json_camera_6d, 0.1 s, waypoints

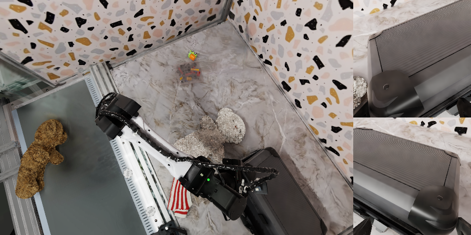R 341 442 489, 46 -53 71, 81 57 -10, 93. L 225 211 556, 80 12 58, 1 98 -22, 93. Camera 750, 0 -25 -97
{"right": {"position": [0.341, 0.442, 0.489], "rotation": [0.357, -0.625, -0.694, 0.814, 0.573, -0.097], "gripper": 0.093}, "left": {"position": [0.225, 0.211, 0.556], "rotation": [0.594, -0.180, -0.784, 0.012, 0.976, -0.216], "gripper": 0.093}}

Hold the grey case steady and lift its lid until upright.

{"right": {"position": [0.354, 0.446, 0.475], "rotation": [0.308, -0.643, -0.701, 0.820, 0.553, -0.147], "gripper": 0.093}, "left": {"position": [0.220, 0.206, 0.539], "rotation": [0.572, -0.200, -0.796, -0.010, 0.968, -0.250], "gripper": 0.093}}
